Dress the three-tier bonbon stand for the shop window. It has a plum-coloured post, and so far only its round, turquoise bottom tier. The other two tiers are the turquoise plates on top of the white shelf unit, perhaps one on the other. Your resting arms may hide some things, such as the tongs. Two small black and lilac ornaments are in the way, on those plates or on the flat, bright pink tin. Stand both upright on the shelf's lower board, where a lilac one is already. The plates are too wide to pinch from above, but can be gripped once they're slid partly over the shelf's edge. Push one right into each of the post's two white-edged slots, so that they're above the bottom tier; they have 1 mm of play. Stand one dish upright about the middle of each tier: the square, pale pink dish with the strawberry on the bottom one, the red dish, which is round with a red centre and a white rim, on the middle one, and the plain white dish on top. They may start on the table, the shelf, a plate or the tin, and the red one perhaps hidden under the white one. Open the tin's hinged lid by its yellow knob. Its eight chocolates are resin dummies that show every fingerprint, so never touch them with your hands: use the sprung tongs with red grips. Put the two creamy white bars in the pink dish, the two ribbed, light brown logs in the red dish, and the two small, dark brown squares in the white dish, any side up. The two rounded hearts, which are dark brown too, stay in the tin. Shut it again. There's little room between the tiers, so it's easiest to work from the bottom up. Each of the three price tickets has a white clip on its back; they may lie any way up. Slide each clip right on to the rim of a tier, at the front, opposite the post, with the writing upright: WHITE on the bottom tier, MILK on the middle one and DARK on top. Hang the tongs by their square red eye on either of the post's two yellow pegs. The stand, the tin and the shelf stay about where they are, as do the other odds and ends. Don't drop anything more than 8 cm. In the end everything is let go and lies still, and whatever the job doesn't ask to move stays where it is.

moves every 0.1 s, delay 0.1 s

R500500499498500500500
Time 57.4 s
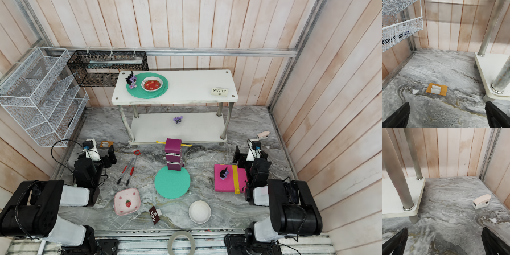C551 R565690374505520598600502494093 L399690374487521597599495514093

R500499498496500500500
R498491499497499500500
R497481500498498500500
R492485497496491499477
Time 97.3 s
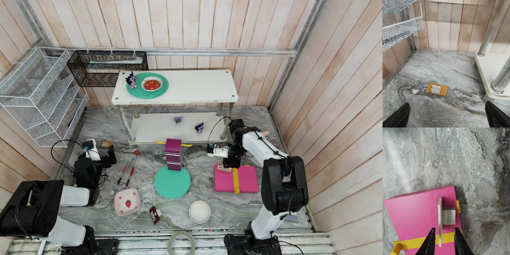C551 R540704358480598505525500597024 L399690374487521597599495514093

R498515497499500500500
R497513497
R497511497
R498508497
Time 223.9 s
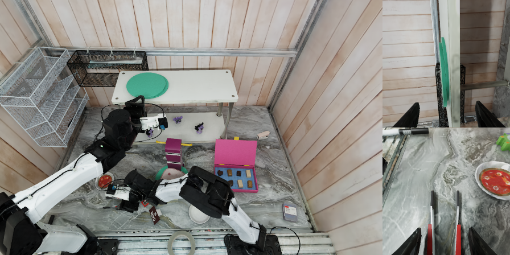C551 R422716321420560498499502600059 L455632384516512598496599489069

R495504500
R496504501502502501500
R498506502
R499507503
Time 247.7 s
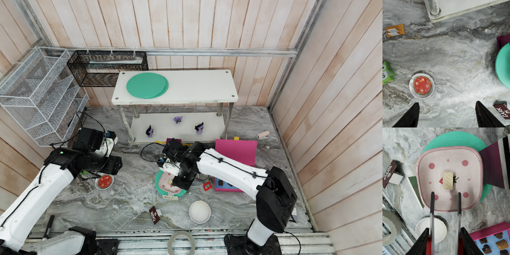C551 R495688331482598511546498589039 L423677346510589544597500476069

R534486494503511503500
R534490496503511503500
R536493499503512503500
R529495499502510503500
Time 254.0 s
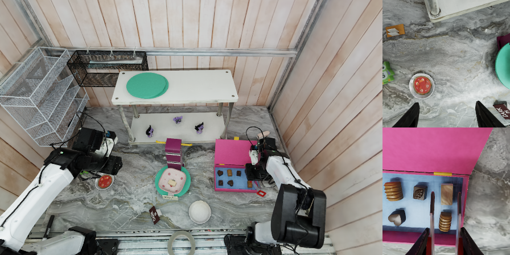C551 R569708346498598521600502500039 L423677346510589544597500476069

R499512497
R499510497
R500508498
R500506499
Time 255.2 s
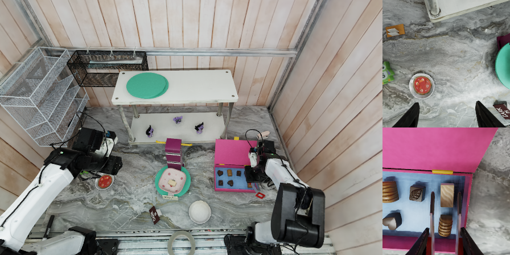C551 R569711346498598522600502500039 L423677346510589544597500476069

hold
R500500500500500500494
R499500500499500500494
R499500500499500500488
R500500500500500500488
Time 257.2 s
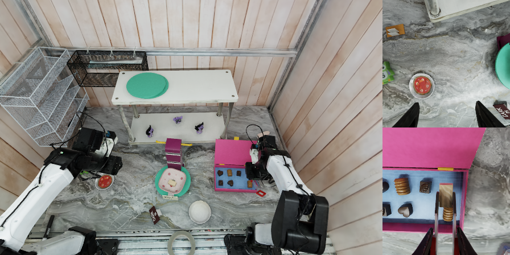C551 R565701344499598520600502495029 L423677346510589544597500476069

R469478485500522497500
R477481489501520497500
R476482491503519497500
R474482493504517497500
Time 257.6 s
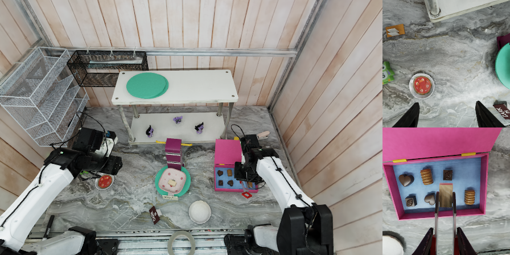C551 R554697340502598518598501482029 L423677346510589544597500476069

R472481494505515497500
R470480495506514497500
R471480495507514497500
R471482495507513498500
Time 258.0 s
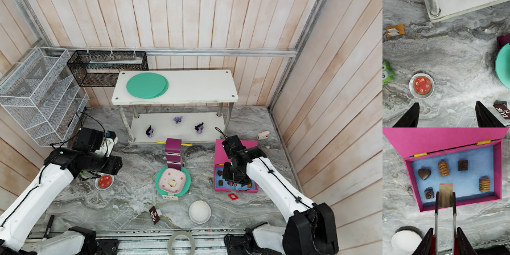C551 R541693337504598520597500476029 L423677346510589544597500476069

R471483495507513498500
R470484496507513498500
R469486496506512498500
R468487496506511498500
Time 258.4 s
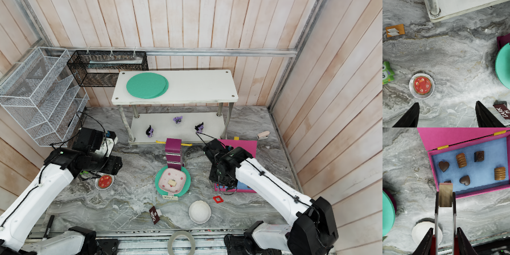C551 R528688334505597524596502472029 L423677346510589544597500476069

R468487497507511498500
R468488497507510498500
R467489497507509498500
R466491497506509498500
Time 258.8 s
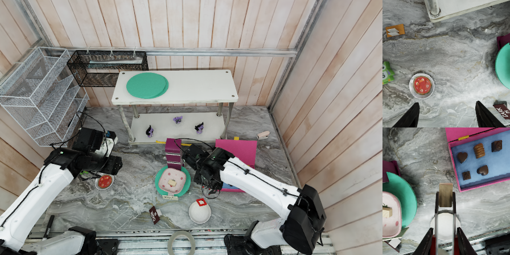C551 R515686331505596526595504468029 L423677346510589544597500476069

R466492497506508498500
R465495497506507498500
R465497498505505498500
R469498500505504497500
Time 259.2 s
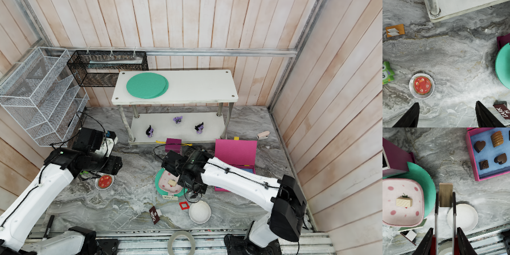C551 R501685328505596528594504467029 L423677346510589544597500476069

R471502502504503497500
R474504503503503497500
R481503503503502497500
R485504504503503497500
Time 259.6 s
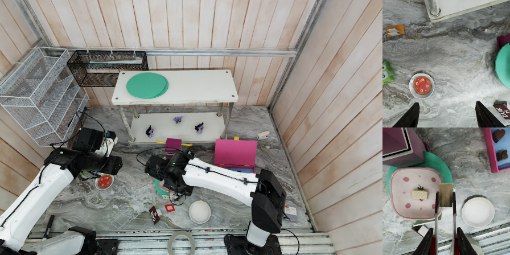C551 R490687327506596527594503466029 L423677346510589544597500476069

R488504503503503497500
R489504504503503497500
R492503504503502497500
R494503504503502497500
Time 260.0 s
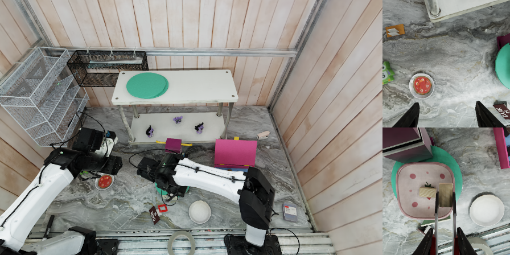C551 R486690327507596526594502465029 L423677346510589544597500476069

R495502504503502497500
R495503503502502497500
R495504503502501497500
R495504503502501497500
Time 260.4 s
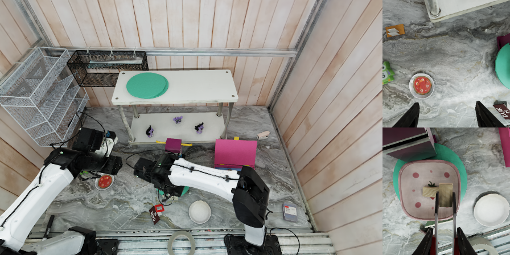C551 R484691328508596526593502464029 L423677346510589544597500476069

R496503502502501497500
R498501502502501497500
R500500502502501498500
R501499502502501498500
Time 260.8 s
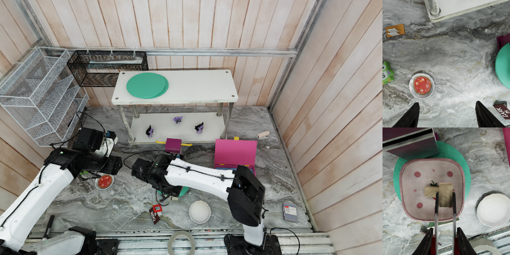C551 R482692328509596526593501464029 L423677346510589544597500476069

R501499502502501498500
R501499502502501498500
R502499502502501498500
R502500502502500498500
R502499502
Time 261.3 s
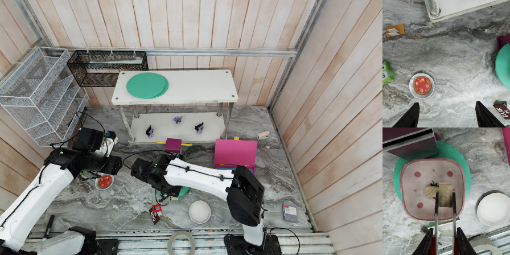C551 R482692328510596526593501463029 L423677346510589544597500476069

R501499502
hold
hold
hold
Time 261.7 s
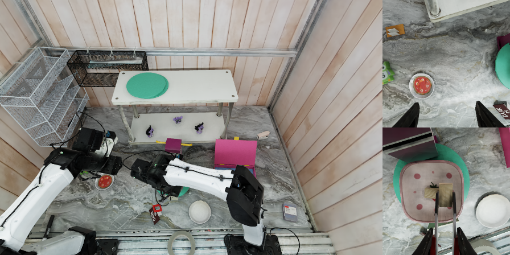C551 R482692328511596527593500463029 L423677346510589544597500476069

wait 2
R499505500
R498510501500500501500
R498510501
R499512500
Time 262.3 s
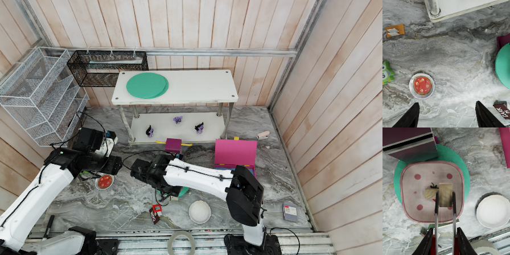C551 R482692328510596528593501463029 L423677346510589544597500476069

R501514500
R502515500
R502515500
R502514500500501500500
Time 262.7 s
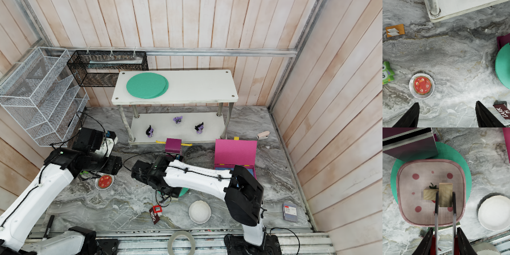C551 R482695328511596528593500463029 L423677346510589544597500476069

R503514500
R503512500
R502509500
R501506500
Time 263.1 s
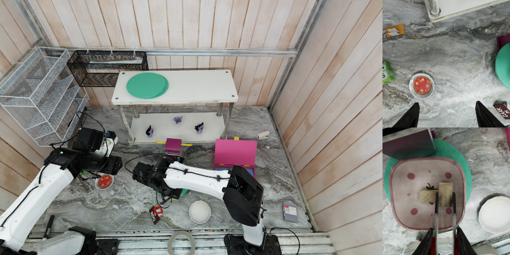C551 R483697328511596527593500463029 L423677346510589544597500476069

R501505500499500500514
R501505500499500500509
R502505500
R502505500
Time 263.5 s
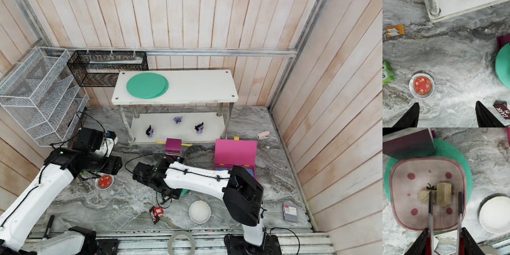C551 R483697328511596528593500463039 L423677346510589544597500476069

R502504500
R501502500
R501502499
R501501499
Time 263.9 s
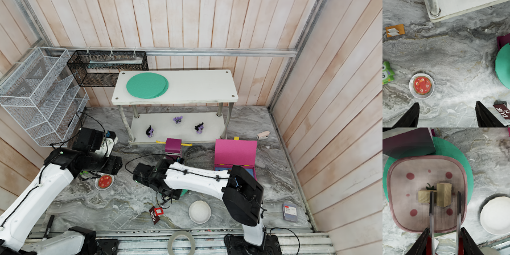C551 R483698328510596527593501463039 L423677346510589544597500476069

R501501499
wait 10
R502491495500500498500 L500495506504502505500
R503481491499501497500 L499491511508505509500
R505472491501499498494 L501483518512508514500
R504465492503498501494 L504477523516511517500
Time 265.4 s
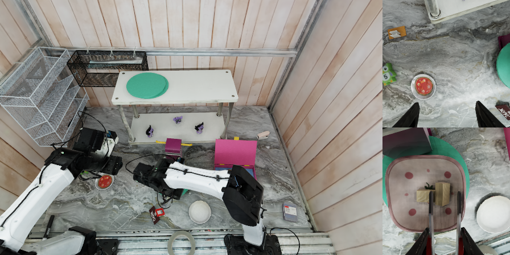C551 R484696327513596526593497463037 L424676347507588546596506473069

R512465495505494504488 L507471526518512518500
R520460499507491506488 L509468528520512517500
R531461505506487507488 L509467527519512517500
R536467510505484506488 L510468526519512517500
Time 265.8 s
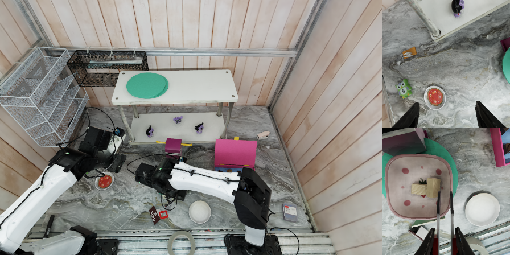C551 R490689324510596527595498470023 L427670352502581558589525462069

R527478513504486505488 L507473522515508513500
R524487516503485505490 L507474521514507512500
R522493518502484505494 L507474521514507512500
R521494517502485506494 L509474520514508511500
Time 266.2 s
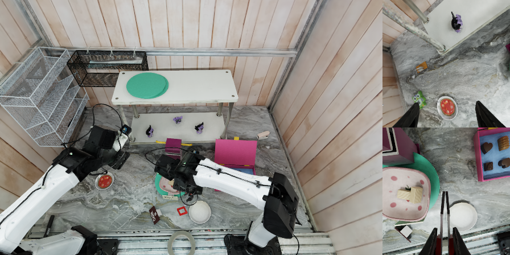C551 R503687327508596526598497481019 L430666356499574567581540457069

R523494520502485506494 L509473520514508511500
R522495522502484506504 L510472520514508511500
R523498523502484506500 L511471520515508511500
R524499525503485506500 L512471519515508511500
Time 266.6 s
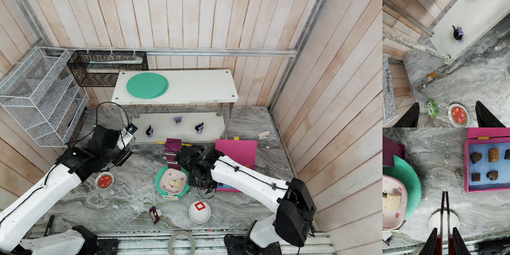C551 R516689332506597522599497490019 L433661360498567574572552454069

R523500525504485506500 L512471519515507511500
R523500526504485506500 L512470519515507511500
R511496521506487505500 L508475516512505508500
R512497522506487505500 L508474516512505507500
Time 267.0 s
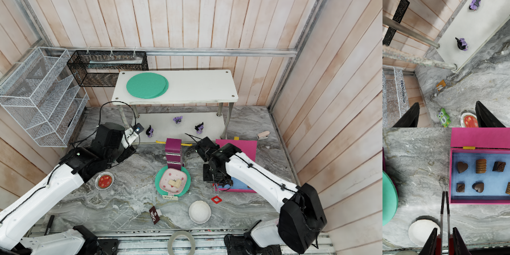C551 R528693338503598518600497497019 L436657363499560580561564453069

R515499523507488505500 L509472516513505508500
R525502527506489505500 L513470517514506509500
R517499524507491504500 L511474515512505507500
R515500523507492504500 L511472515513505507500
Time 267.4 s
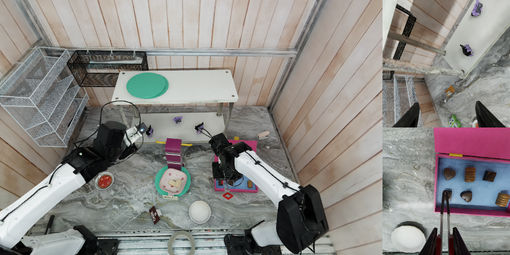C551 R537696342501599516600498503019 L439653366500554584553572454069

R517504522506494503500 L511471516514506509500
R523508522504497502500 L513470516514506509500
R524512519502500501500 L516467518516508511500
R520514515501501501500 L518464520518509513500
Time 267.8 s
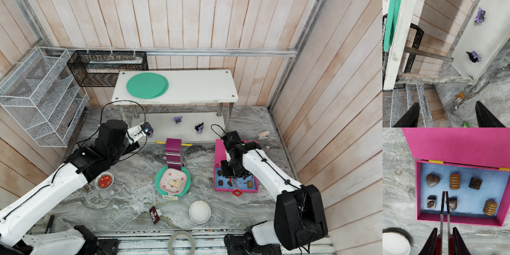C551 R546700345501599514600499504019 L442649369501546589542580457069

R510508512503500502500 L520460521520510514500
R502501512505499502500 L521459521521510515500
R496495513506498502500 L520459521521510516500
R495494513506498502500 L520459520521510516500
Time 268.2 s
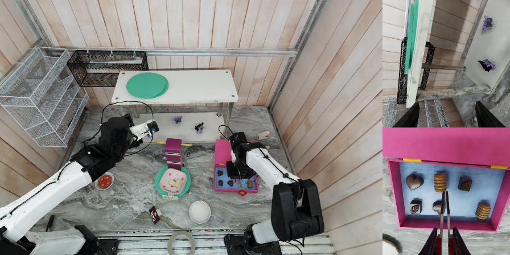C551 R549704345501599511600498502019 L447643374506534594524591466069

R495494512506499502500 L519460519521510515500
R495493512506499502500 L519462517519510513500
R496494511506499502500 L517466515517509510500
R496494509505499501500 L514472514515507508500
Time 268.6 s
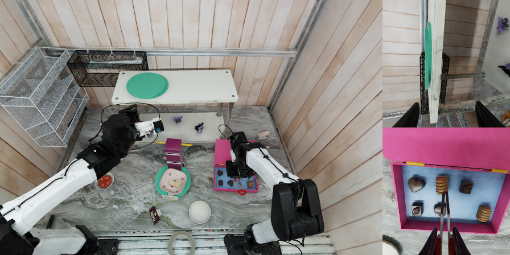C551 R549704346500599513600499503020 L452637379510522597507597477069

R497494507504499501500 L512475513513506507500
R498495504 L510477512512506506500
R499495503 L508480511510505504500
R499495502 L505484511508503502500
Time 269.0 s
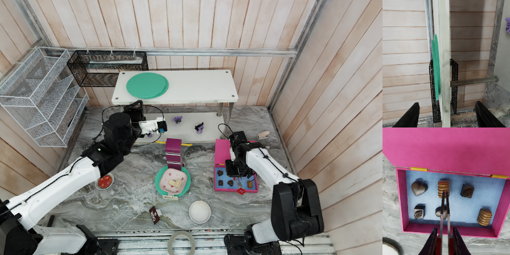C551 R548704347500599515600500504020 L455635381515516598497599484069

R499496502 L503488510506502501500
R500497501 L502491510505501500500
L502490508504501499500
L502489506504501498500
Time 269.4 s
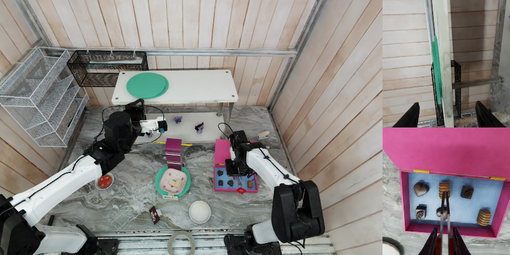C551 R548703348499599516600500504020 L455635383515515598494599485069

L503488505504501498500
L502487505504500498500
L502488505504500498500
L502488505504500498500
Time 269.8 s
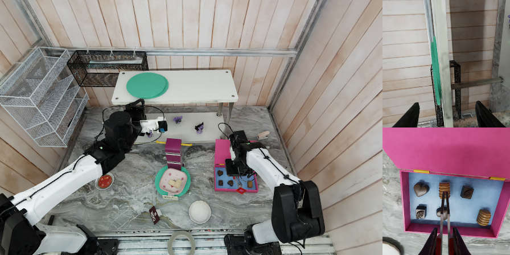C551 R548702348499599516600500504020 L455635383515515598494599485069

L501488504504500498500
L500490502503500498500
L500494501
L501498500
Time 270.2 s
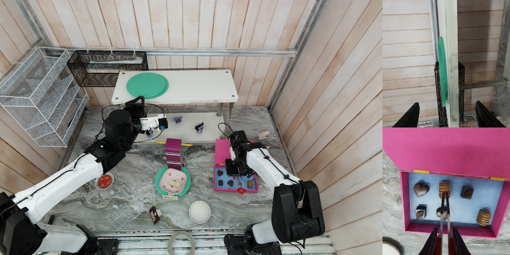C551 R548702348499599517600500504020 L455632384515512598496599489069

hold
hold
hold
L502501511500502500500
L503502522501503500500
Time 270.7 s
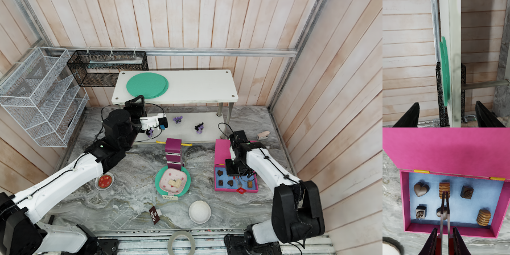C551 R548702348499599517600500504020 L456632385516511598496599489069

L501504534
L500506538
L499505539
L498503539501501500500
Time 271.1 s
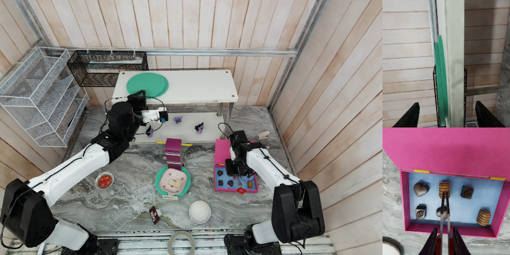C551 R548702348499599516600500504020 L455635398516512598496599488069

L499504529502500499500
L500506519
L501512508
L501515503
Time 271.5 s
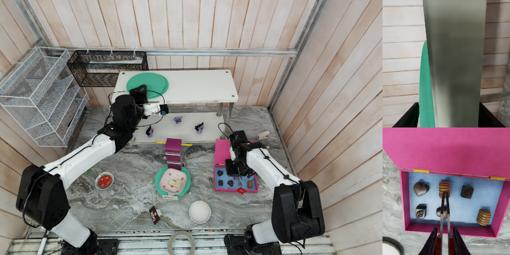C551 R548702348499599516600500504020 L454637406516511598497599489069

L500525501
L499539500498500501500
L499536500496500502500
L499525500497500502500
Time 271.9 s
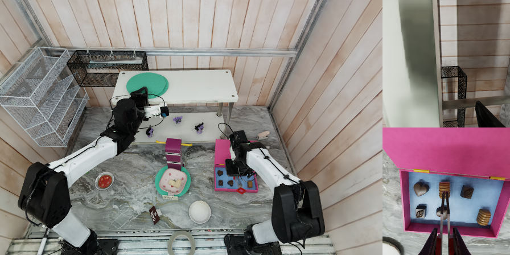C551 R548702348499599516600500504020 L454640406516507598499600493069

L499524493495499502500
L498524486495499503500
L499524479494499503500
L497524474493499503500
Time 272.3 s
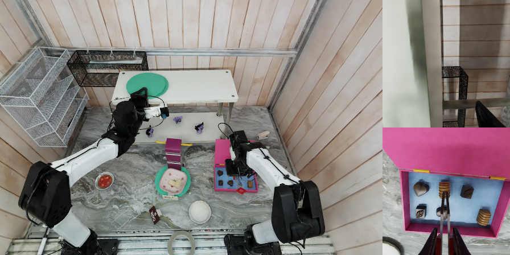C551 R548702348499599516600500504020 L454640405516504599500600496069

L499524472492499504500
L501524472492500504500
L500524480492499503500
L499523486492499503500
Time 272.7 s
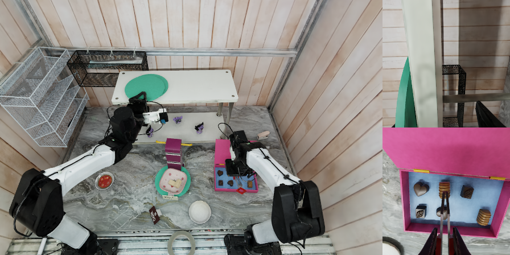C551 R548702348499599516600500504020 L454640398517504598499600496070

L498517491491499504500
L498510492490499505500
L498498492491499504500
L499486493494499503500
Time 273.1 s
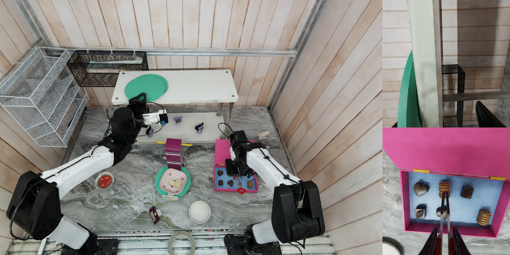C551 R548702348499599516600500504020 L454640398517508598497600492070

L498487493496499501500
L498490492
L497497491
L498499492
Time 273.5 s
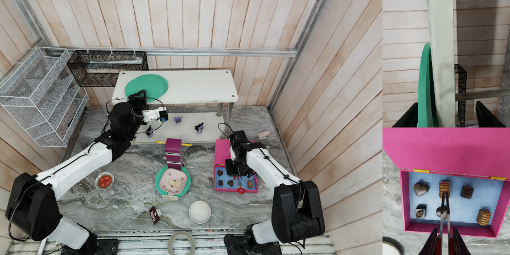C551 R548702348499599516600500504020 L455637398517510598496599490070

L498497493
L498496493
L498495494
L498496496
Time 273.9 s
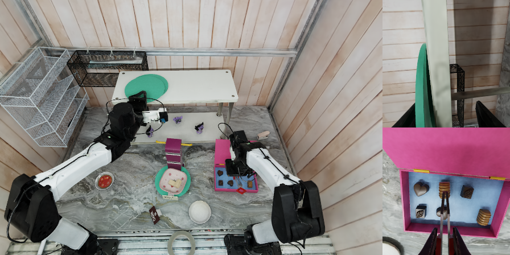C551 R548702348499599516600500504020 L454637396517511598496599489070

L499499498
L500502500
L500503500
hold
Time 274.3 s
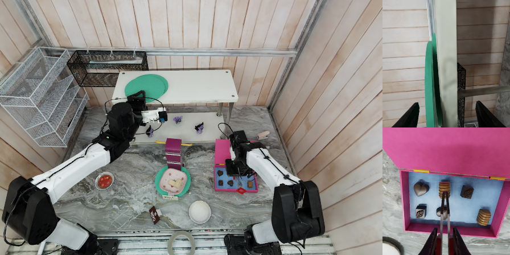C551 R548702348499599516600500504020 L454636396516511598497599489070

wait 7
L500501510
L500500520499501501500
L499498529500501500500
L498497535
L497506525500501501500
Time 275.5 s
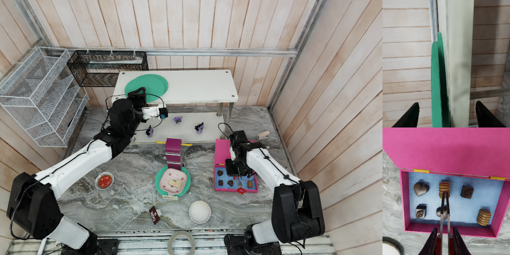C551 R548702348499599516600500504020 L454634402515510598498599490070

L500513515500501501500
L502519507
L503524506
L502534506
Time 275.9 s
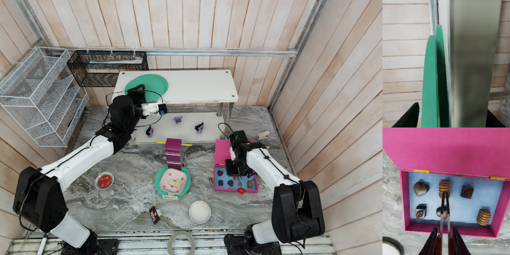C551 R548702348499599516600500504020 L453637404515510598498600491070

L502538506498501502500
L502529506
L502523506497501502500
L502523501496501503500
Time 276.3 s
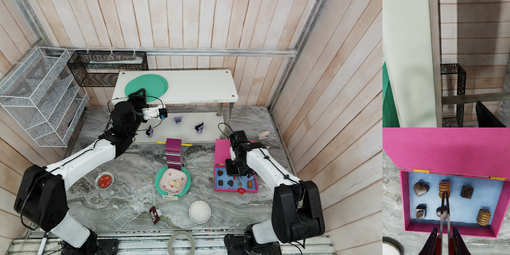C551 R548702348499599516600500504020 L453640404515507599499600493070

L502523496496501503500
L502523491496501503500
L500523487494500503500
L501523483493500504500
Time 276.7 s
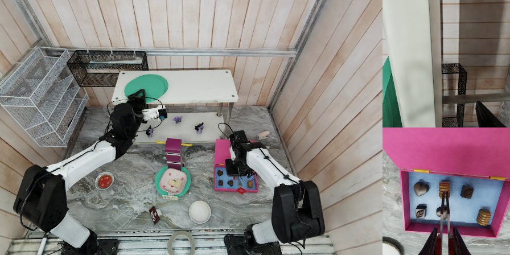C551 R548702348499599516600500504020 L452640402515505599500600495070

L502523483493500504500
L502523483493500504500
L502523484493501504500
L502523489493501504500
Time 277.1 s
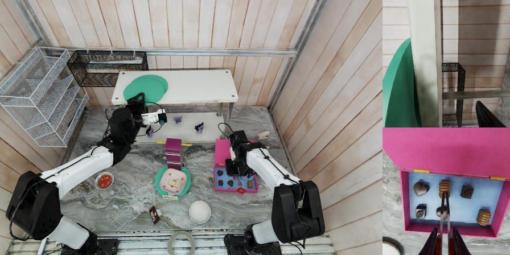C551 R548702348499599516600500504020 L453640397516505599500600495070

L501523494493500504500
L501518498492500505500
L500513498491500505500
L501502498491501505500
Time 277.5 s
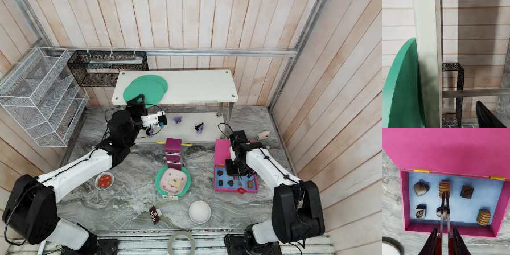C551 R548702348499599516600500504020 L453640395516506599499600494070

L502492499493501504500
L505489497496504503500
L506486495500508501500
L509487490502515500500
